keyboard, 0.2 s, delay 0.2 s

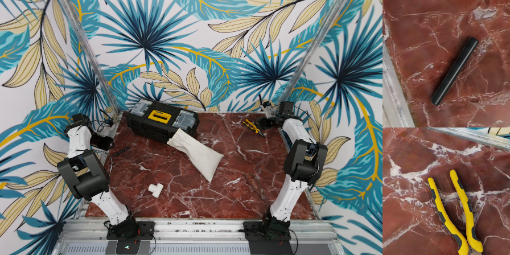R 431 732 640, -18 74 64, 96 -2 29, 74. L -427 736 475, 10 93 36, 95 3 -33, 46. Camera 868, 1 78 63, 100 -2 0

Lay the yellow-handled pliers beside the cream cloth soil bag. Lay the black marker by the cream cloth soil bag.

R> d11 w9 x1 L> x1
